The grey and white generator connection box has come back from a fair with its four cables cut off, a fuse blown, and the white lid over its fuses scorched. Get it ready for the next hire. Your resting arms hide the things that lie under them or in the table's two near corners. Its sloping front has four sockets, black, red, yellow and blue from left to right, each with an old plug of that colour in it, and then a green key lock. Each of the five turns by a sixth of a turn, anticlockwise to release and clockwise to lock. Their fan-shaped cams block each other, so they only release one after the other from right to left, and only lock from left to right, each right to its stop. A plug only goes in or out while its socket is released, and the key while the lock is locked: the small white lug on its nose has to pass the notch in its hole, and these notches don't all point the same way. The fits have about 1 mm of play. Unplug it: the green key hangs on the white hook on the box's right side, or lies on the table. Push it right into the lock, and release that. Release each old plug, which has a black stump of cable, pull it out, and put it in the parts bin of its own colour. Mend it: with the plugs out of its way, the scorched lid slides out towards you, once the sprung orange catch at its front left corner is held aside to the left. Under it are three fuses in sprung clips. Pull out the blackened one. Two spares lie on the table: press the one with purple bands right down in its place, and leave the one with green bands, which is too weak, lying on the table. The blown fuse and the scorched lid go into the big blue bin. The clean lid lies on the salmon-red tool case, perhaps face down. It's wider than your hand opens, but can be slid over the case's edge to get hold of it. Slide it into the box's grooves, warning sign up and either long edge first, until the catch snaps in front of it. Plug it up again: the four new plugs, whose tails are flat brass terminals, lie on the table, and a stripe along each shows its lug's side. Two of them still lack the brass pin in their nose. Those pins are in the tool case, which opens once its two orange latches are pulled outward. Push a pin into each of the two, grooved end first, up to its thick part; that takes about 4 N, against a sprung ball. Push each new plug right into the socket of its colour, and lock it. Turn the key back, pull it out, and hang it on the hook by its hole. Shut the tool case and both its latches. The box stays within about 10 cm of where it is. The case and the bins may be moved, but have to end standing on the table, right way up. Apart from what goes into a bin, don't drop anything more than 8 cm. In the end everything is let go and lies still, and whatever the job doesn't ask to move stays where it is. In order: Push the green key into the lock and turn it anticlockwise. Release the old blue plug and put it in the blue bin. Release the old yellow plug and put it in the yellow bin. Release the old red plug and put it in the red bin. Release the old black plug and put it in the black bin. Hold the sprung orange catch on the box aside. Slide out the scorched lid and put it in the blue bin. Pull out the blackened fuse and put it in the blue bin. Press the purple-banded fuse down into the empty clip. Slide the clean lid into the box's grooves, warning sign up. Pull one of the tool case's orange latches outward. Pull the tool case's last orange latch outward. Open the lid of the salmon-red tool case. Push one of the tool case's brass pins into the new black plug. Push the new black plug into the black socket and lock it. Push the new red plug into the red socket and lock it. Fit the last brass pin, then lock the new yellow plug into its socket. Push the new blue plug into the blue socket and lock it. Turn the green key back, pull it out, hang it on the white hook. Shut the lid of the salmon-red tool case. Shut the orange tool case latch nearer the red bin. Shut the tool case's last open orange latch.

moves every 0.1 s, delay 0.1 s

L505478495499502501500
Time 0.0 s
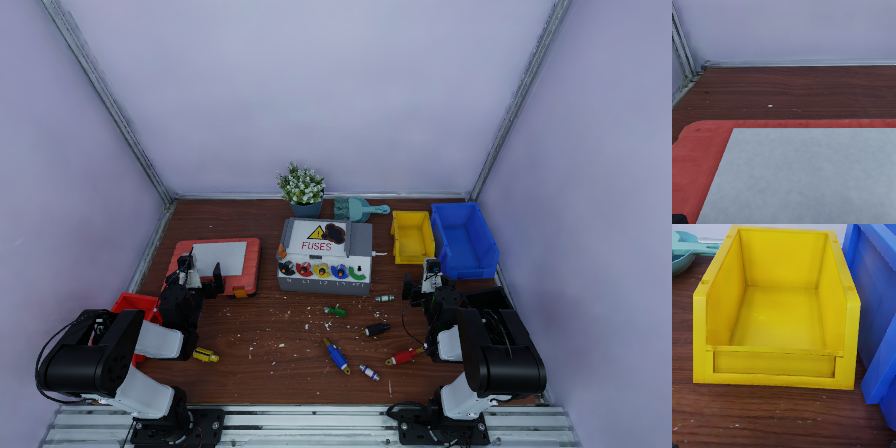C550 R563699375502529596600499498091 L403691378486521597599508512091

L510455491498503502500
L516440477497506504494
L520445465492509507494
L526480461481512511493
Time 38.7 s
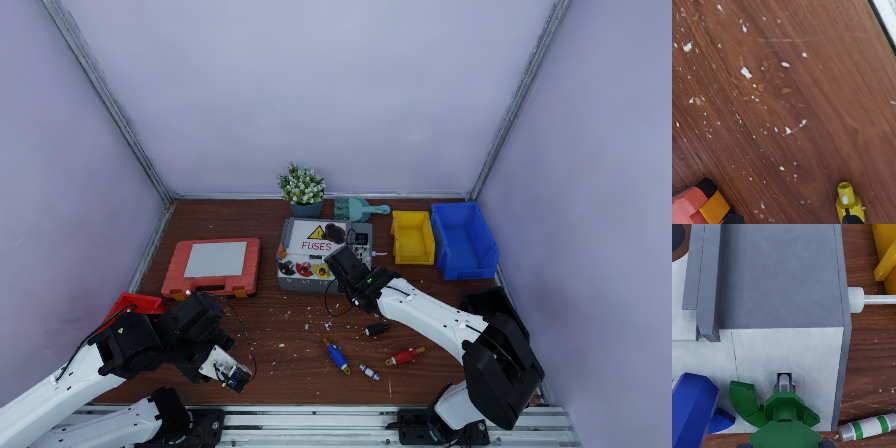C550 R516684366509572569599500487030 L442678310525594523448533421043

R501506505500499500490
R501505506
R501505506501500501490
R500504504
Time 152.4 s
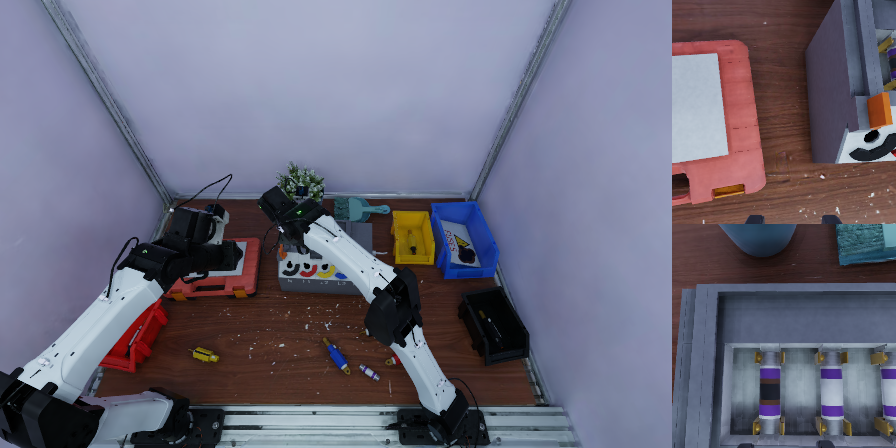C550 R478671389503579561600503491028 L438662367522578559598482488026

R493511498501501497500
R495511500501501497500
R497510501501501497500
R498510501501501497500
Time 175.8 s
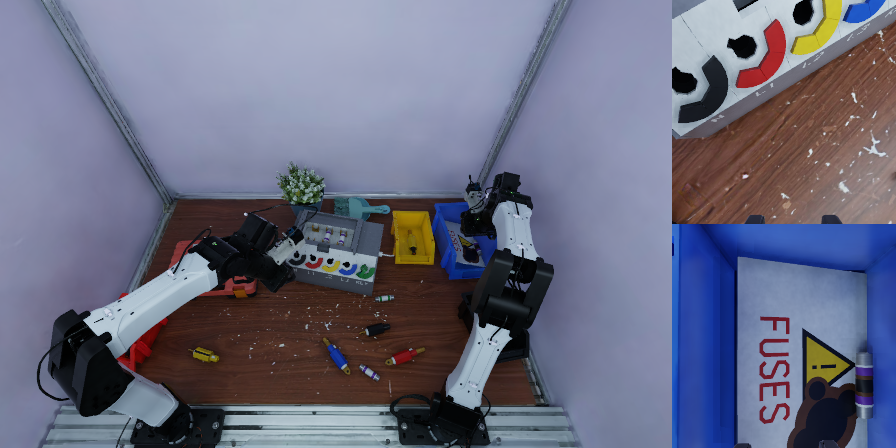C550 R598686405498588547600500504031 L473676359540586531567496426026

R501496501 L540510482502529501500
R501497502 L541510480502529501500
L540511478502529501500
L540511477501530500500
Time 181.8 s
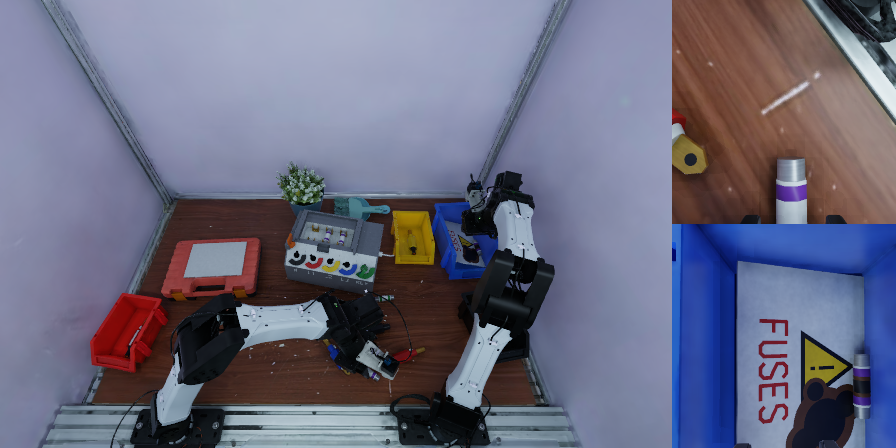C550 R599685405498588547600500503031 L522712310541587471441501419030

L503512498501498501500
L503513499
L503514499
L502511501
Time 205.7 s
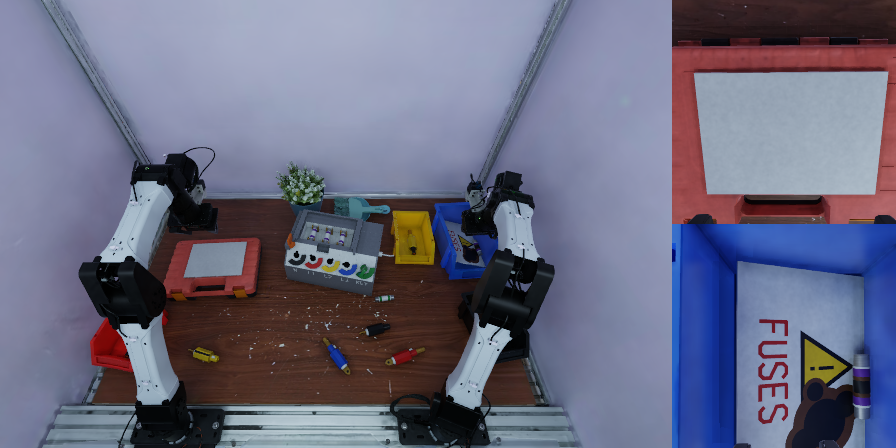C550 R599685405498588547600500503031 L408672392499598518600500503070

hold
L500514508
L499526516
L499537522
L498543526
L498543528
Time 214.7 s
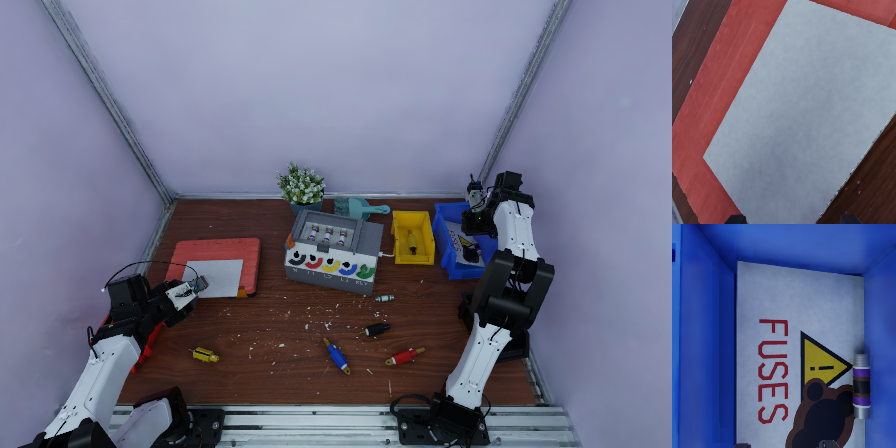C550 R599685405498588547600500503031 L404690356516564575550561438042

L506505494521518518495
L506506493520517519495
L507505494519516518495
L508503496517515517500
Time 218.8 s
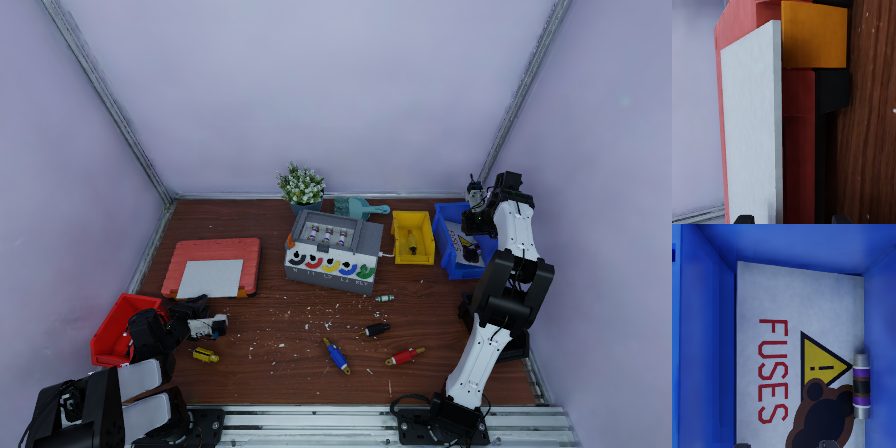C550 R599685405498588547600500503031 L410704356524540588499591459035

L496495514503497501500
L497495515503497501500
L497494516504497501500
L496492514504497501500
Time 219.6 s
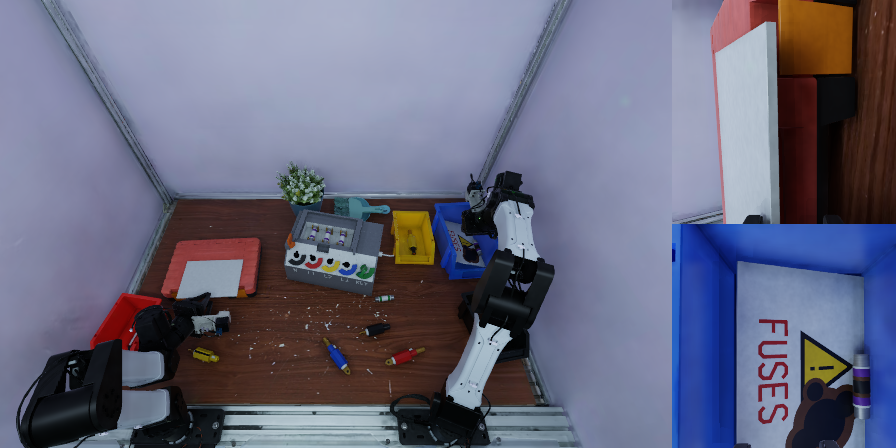C550 R599685405498588547600500503031 L410705359524539589499592460024

L496495506501497500500
L496496505
L498498503
L499499501500499500481
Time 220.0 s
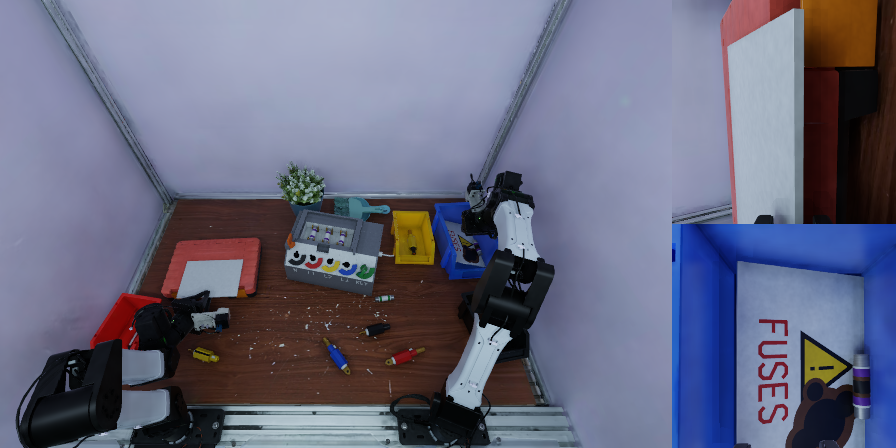C550 R599685405498588547600500503031 L409704360522538590499592461019

L500499501500500500481
L500501499499500500491
L501508496497500499493
L501510495496500499493
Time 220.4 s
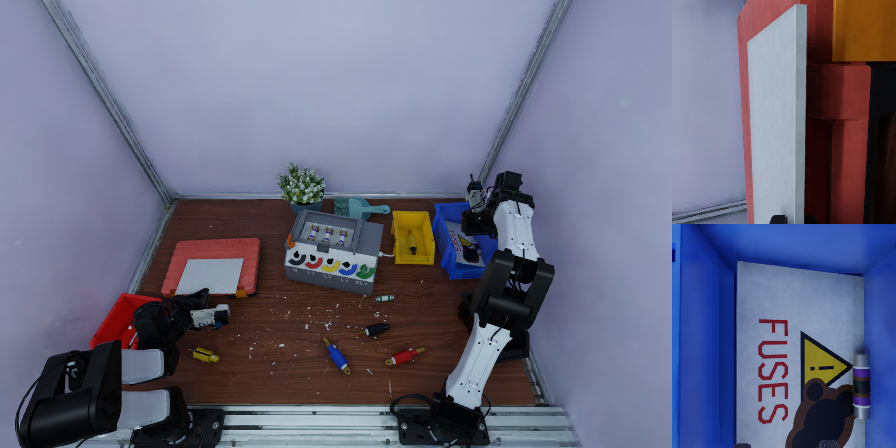C550 R599685405498588547600500503031 L409701362521535591499594465008

L502510495496500499493
L502509495496500499493
L501509495496500499493
L501509495496500499493
L502509495496500499493
L501509495496500499493
L501509495497500499493
L501509496497500499493
L501509496497500499493
L501507497497500500493
L501506497497500500494
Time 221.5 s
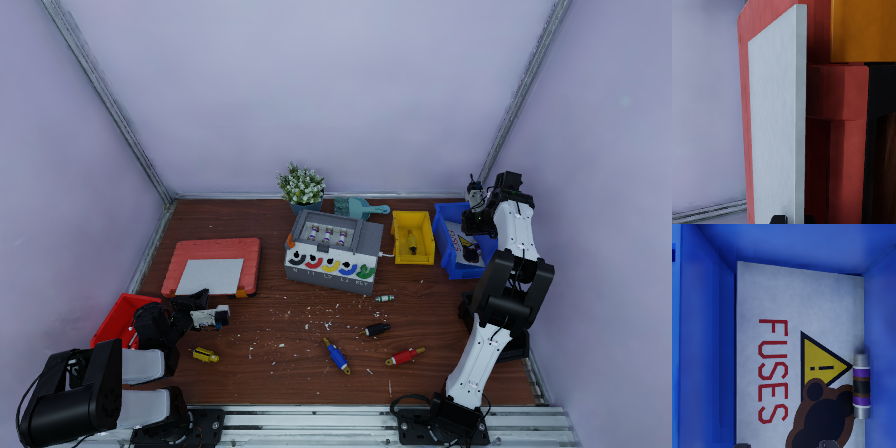C550 R599685405498588547600500503031 L409701362521534592499594465007

L501506497497500500494
R486495501500498499500 L501498497500500500494
R471490502500496499500 L500489497502500500494
R460486502501495499500 L500481497505500500494
R463485501501495500500 L499481500506500500494
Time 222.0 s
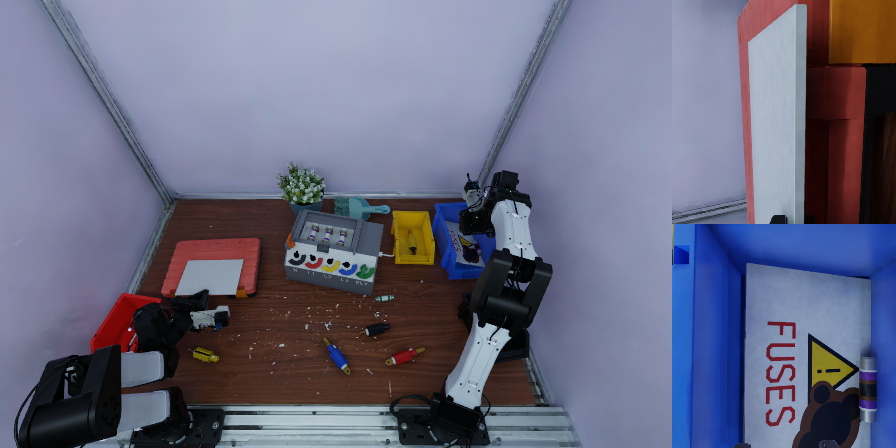C550 R595685406497588547600500506031 L409701361521535591499593464007

R465480497502496500500 L501475502509500501494
R466476494502497500500 L502467505512501501494
R462474493502497499500 L502459505515501501494
R468478494 L500460508515500501494
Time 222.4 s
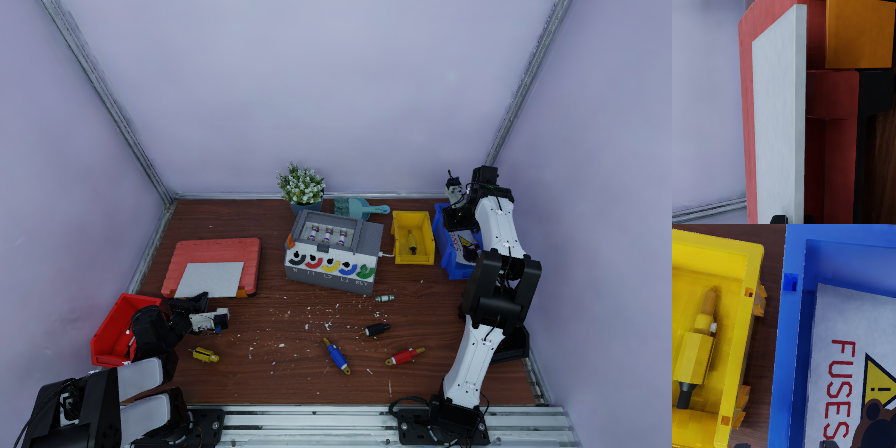C550 R583682408494588547599500513031 L410699359521535591499593464007

R466479492501497500500 L510460506515499501494
R467480491501498500500 L520461504515498501495
R463477490502497500500 L527459502516497502495
R470477491502498500500 L516462504515496501496
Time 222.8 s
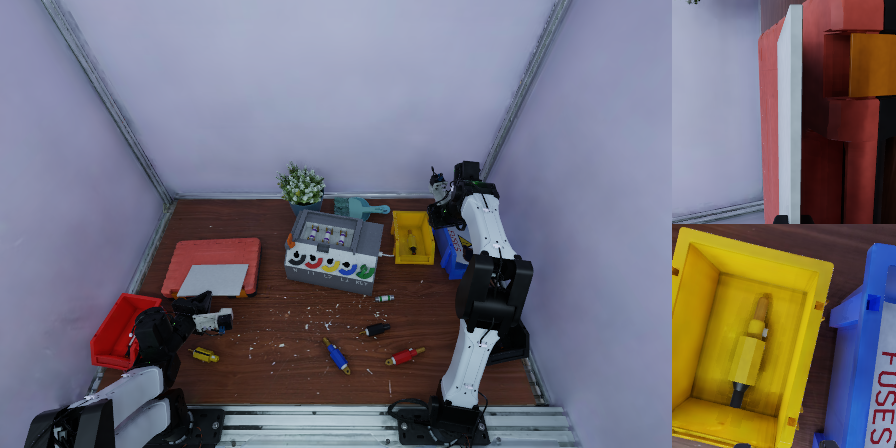C550 R572679407492588547598500518031 L415695357522531592498595468005

R469477489502498500500 L513464504514493501497
R469478487502498500500 L516461504515491500497
R464475486503497500500 L523457503516491500497
R471477488503497500500 L514460504515491498497
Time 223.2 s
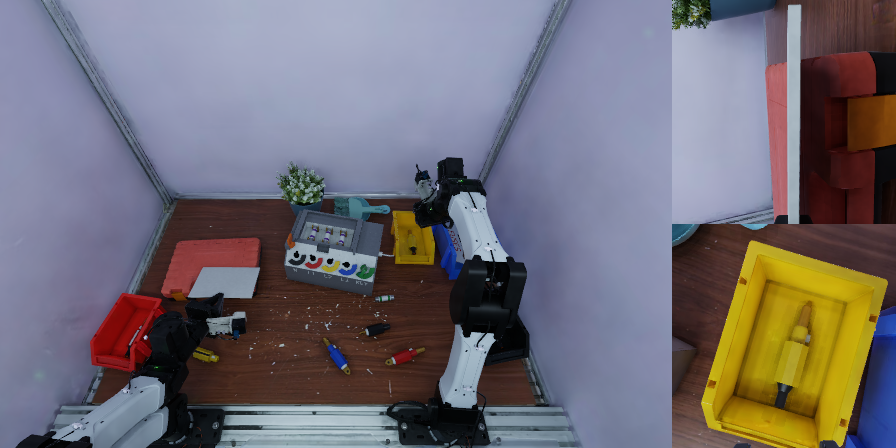C550 R561675406489587547597499523031 L425694355521531593495595470004

R470478486502497500500 L511457506516489497497
R470481484501498500500 L514451507518488495497
R465479482502497500500 L523447505520488494497
R472478485503498500500 L516446508519489492497
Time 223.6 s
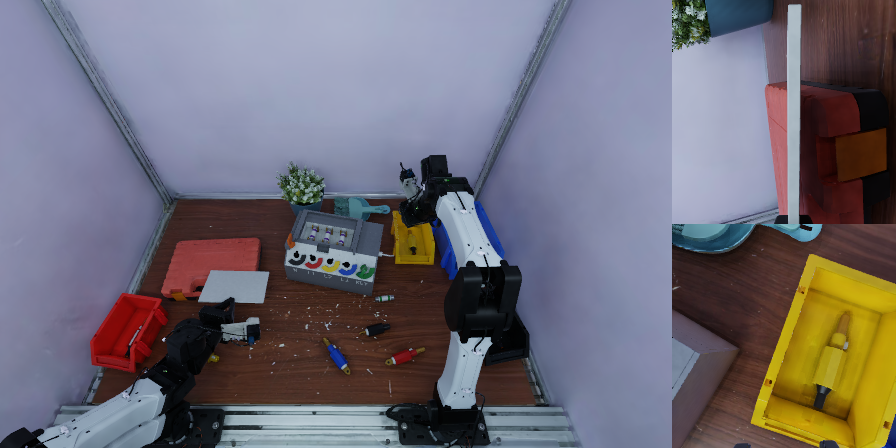C550 R550671403487587547596499528031 L432694351517531594489595471004

R472476483503498500500 L517442510520489489497
R473478481502498500500 L520438510521488487497
R469478478502497500500 L529435508522489486497
R474479482503497501500 L525433511522490482497
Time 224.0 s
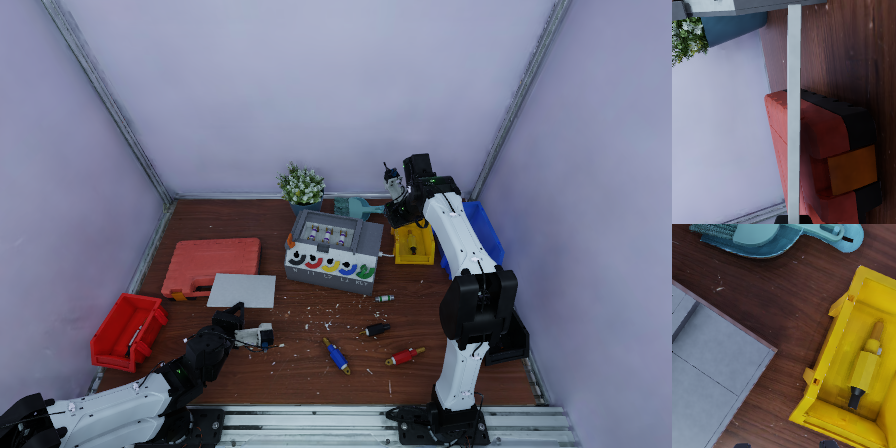C550 R539667399484587547594499533031 L439695348512532594481594471004

R474477480503497501500 L525429511523489478497
R487481486 L518429513523490476497
R482481482502499501500 L527428511523491475497
R487484486 L522432512521492474497
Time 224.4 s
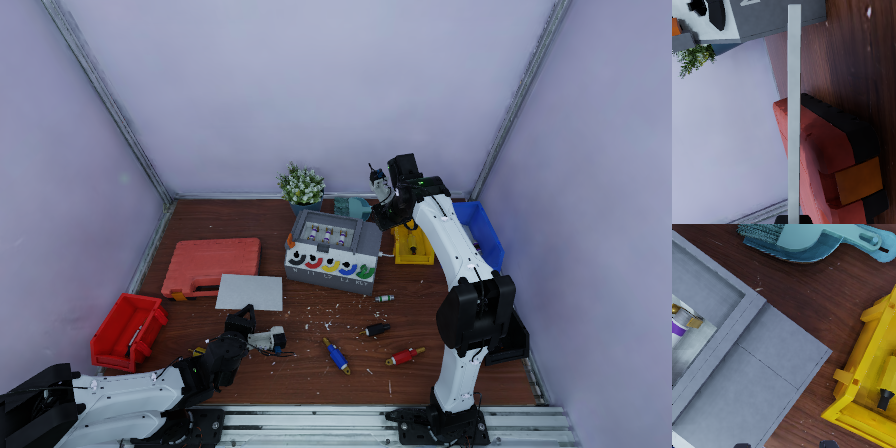C550 R530664395481586547592499538031 L444694347507529595476593474004

R479480482503498501500 L530432509521492474497
R485481485504499501500 L525435509519493474497
R480479480504498501500 L532436506519493474497
R476478475503497501500 L535436505519492473497
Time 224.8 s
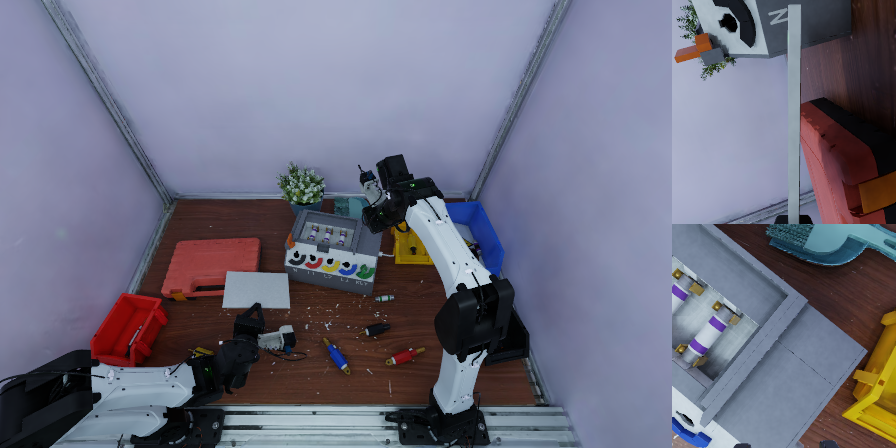C550 R524661391479585548591499542031 L450690346505524597475594478004

R471477470503496501500 L541437502518492474497
R479482476502497501500 L533440504517492473497
R481481475502498501500 L530441503516491472497
R481480473502498502500 L532444501515491473497
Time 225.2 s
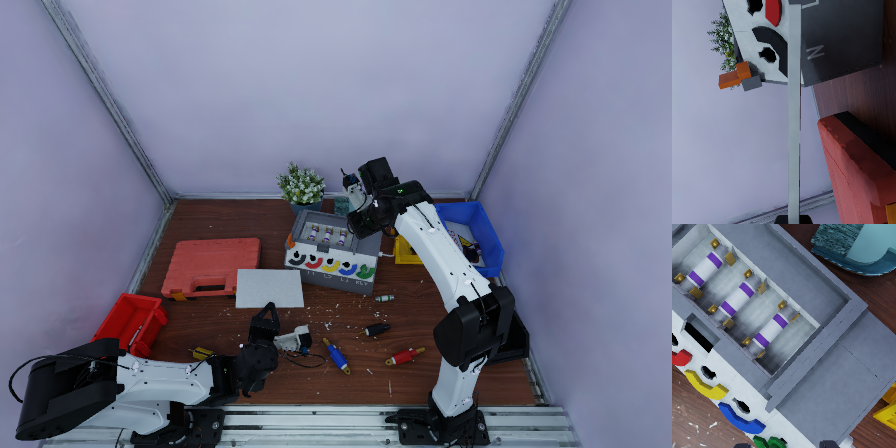C550 R514657384475585547588499548031 L460686345503517598474595484004

R478477469503497502500 L538445499514491474497
R481478474503497502500 L532447500513493473497
R483478472503497502500 L529449500512492471497
R484479471503497502500 L529452498512491471497
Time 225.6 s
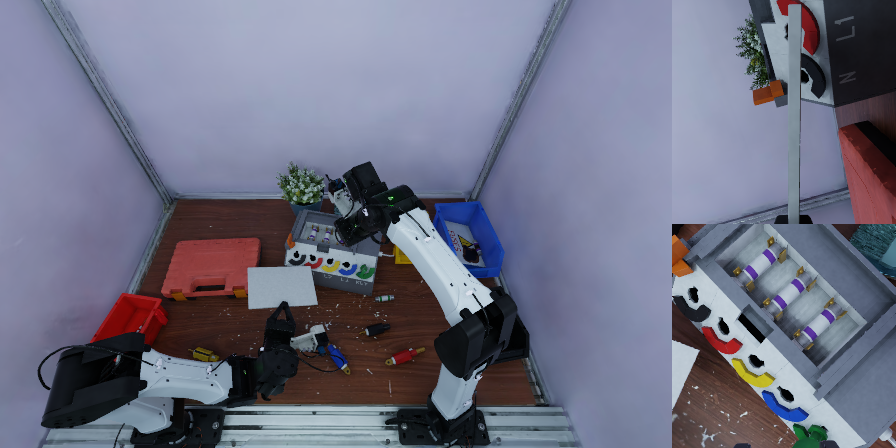C550 R505654376471584546585500553031 L469681343500512599475596489004

R481476467504497503500 L537452496512491470497
R485478472504497503500 L531454497511493470497
R495483483503500502500 L518457500510493462497
R503490494502502501500 L508460502509494455497
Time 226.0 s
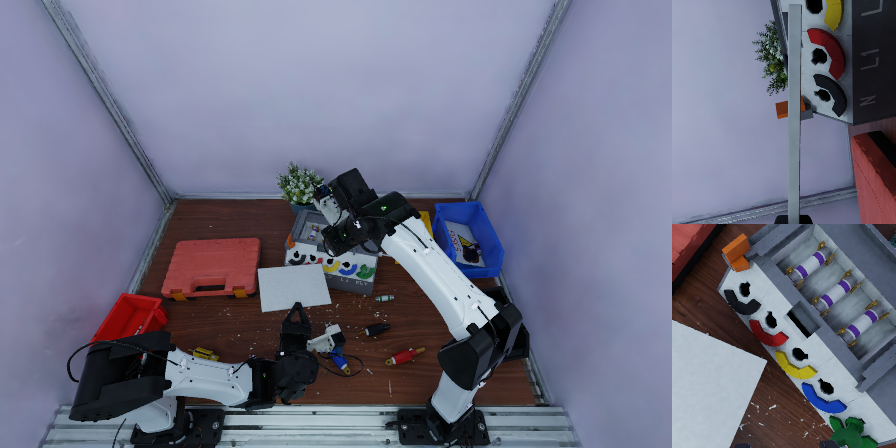C550 R498649368467583546581500558031 L477678341498507600479597493004

R505494499501503500500 L507463502509494434497
R504494499 L508464503510494416497
R504493499 L508464503511494402497
R504493499 L509465503511494396497
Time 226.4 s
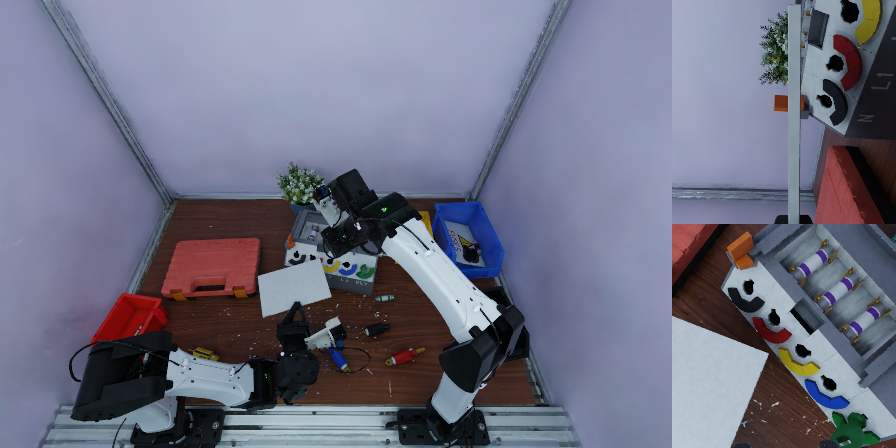C550 R498649367468583546582500558031 L477677341495506600517598495004

R503493499 L509466503511495392497
R502493499 L509466503512495390497
R501493499 L509467503511495390497
R501494500 L509467502511495390497
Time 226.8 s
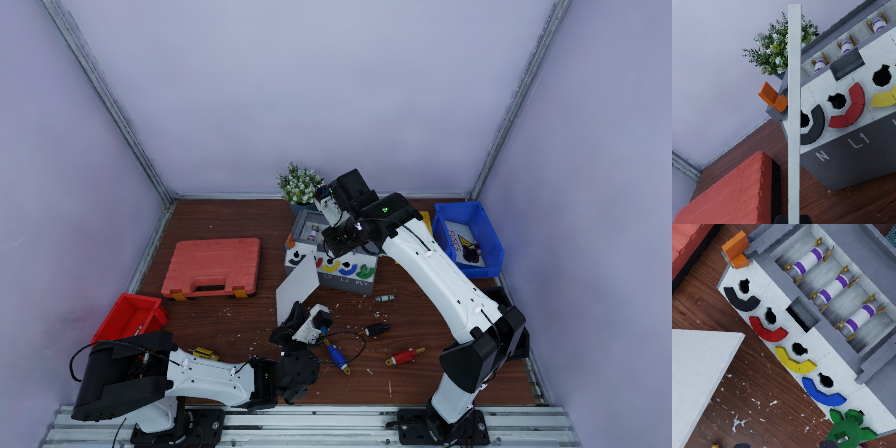C550 R499649367468583546583500556031 L477676341496507600581558500004

R500497500 L508467502511495390497
L508466502511495390497
L508467502511495391497
L508467502511495391497
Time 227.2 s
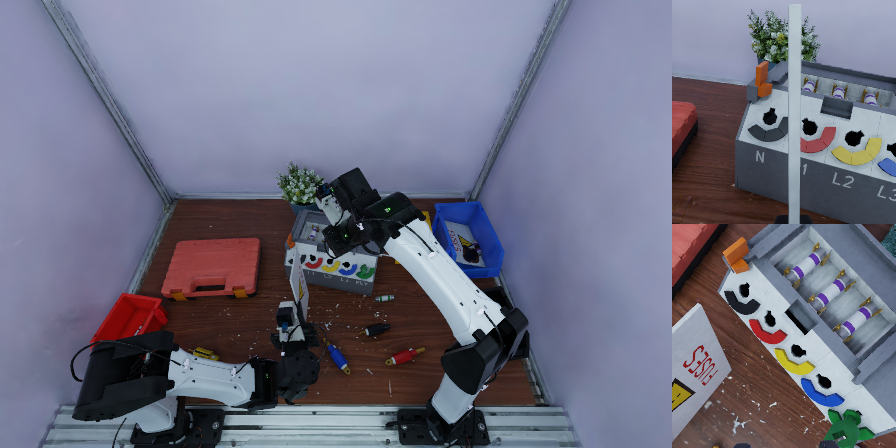C550 R499647367468582547583500556031 L477676341497507600598479504004

L508467502511495391497
L508466502511495391497
L510478511510495412497
L511488519509496432497
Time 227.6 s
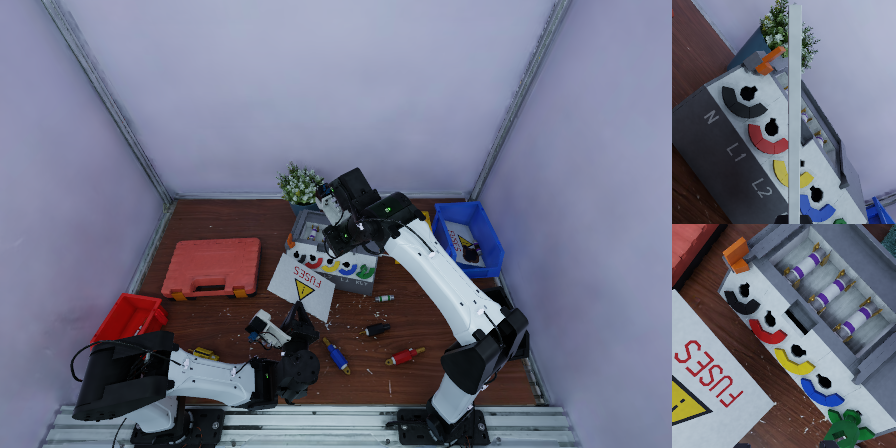C550 R499647367468582547583500556031 L477676341498506600552415506004

L512495523508497450497
L511487519507498460497
L512480516507500466497
L513478514508501470497
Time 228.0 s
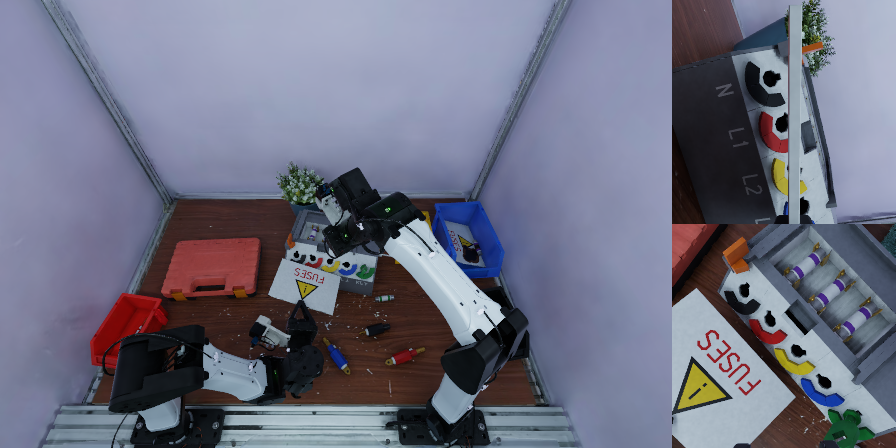C550 R499647367468582547583500556031 L477684346496507600526404508004

L514482516507501474497
L513482515507501476497
L513477513507501477497
L513474512508500476497
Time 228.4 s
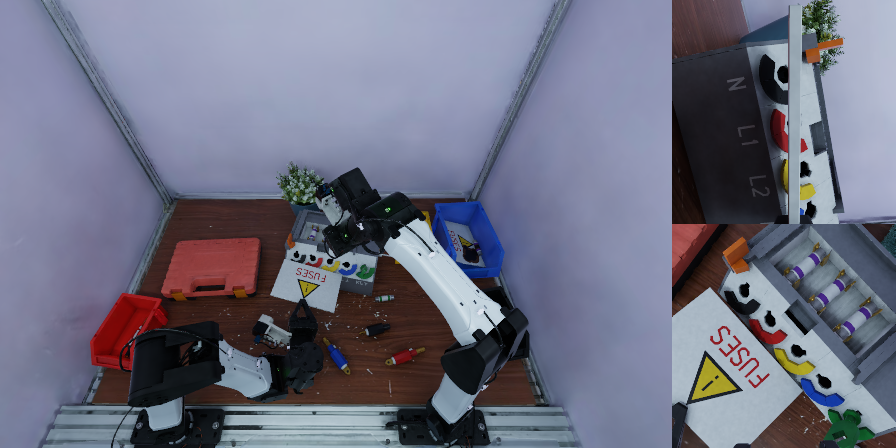C550 R499647367468582548583500556031 L478688348496507600522403508004

L513475511508500478497
L513476512507500478497
L513477514507500480497
L512476514507500481497
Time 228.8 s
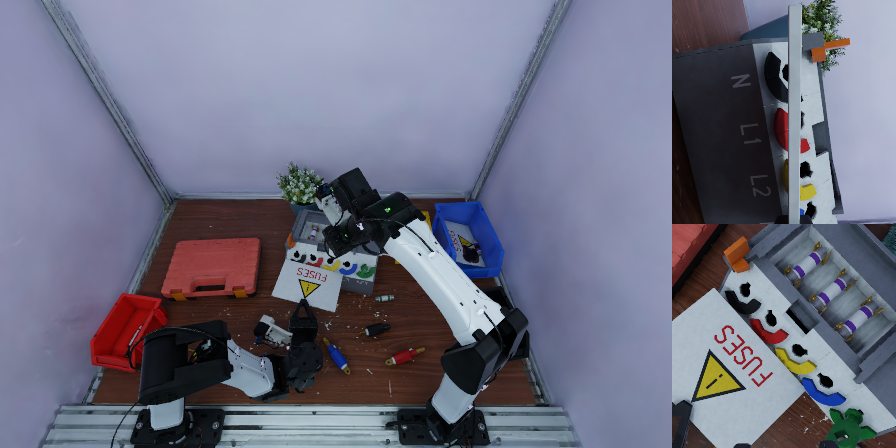C550 R499647367468582547583500556031 L478689349496506600518402507004

L512475513507500481497
L511474513506501482497
L510473512506501483497
L510473512506501483497
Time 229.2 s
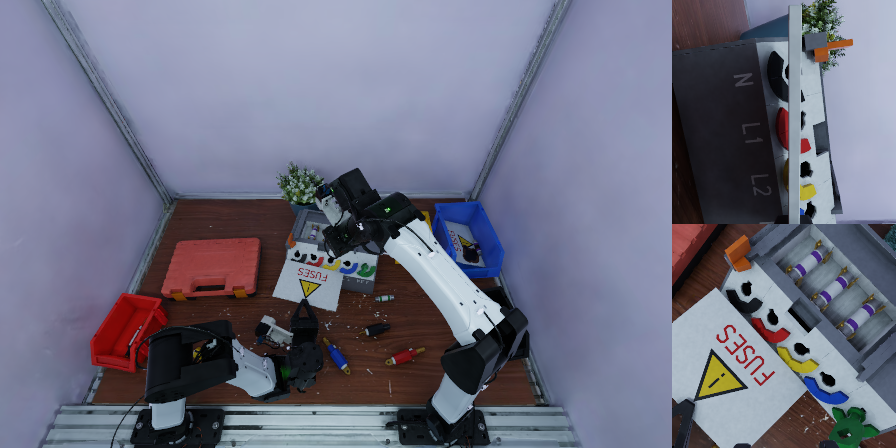C550 R499647367468582547583500556031 L478690349496506600516402506004

L511473512506501483497
L510473512506501483497
L510473512506501483497
L510473512506501483497
L511478506506501483497
L512484500506502483497
L512489494506503482497
L511493489506503483497
L509482494506502484497
L508468501506500482497
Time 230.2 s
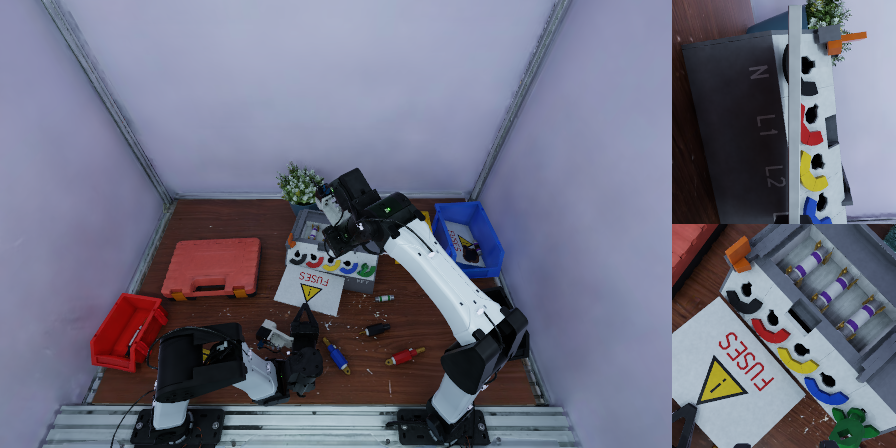C550 R499647367468582547583500556031 L479694347498506600517402506004

L508456510507499480497
L510452514507499480497
L511453516507499480497
L512457516507500480497
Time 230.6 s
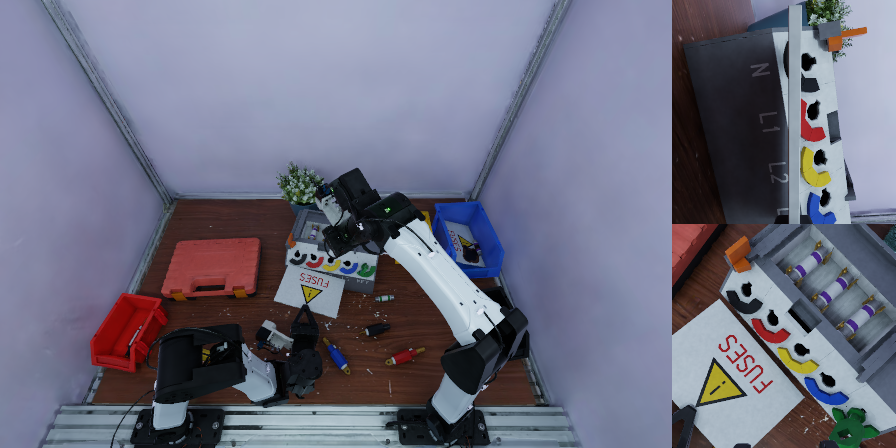C550 R499647367468582547583500556031 L479693348498506600518402506004

L513461515507501481497
L513462514507501481497
L512462514507501481497
L512462514507501481497
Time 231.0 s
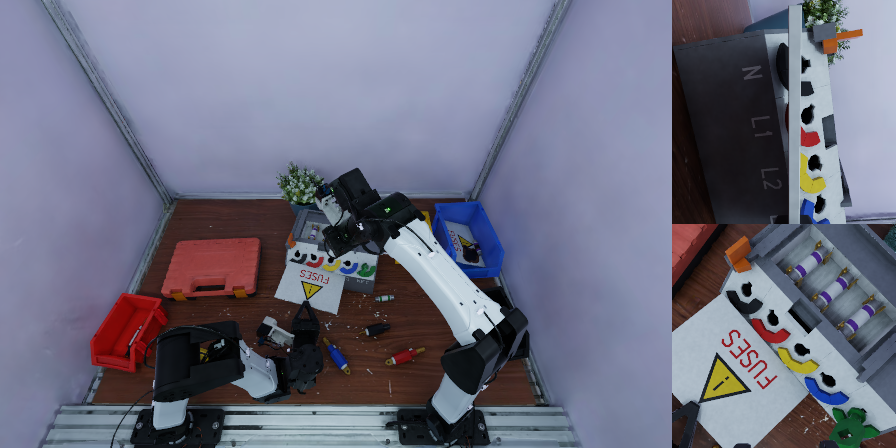C550 R499647367468582547583500556031 L479692349498506600518402506004

L512462513507500480497
L511462512507500480497
L511462512507500480497
L511462512507500480497
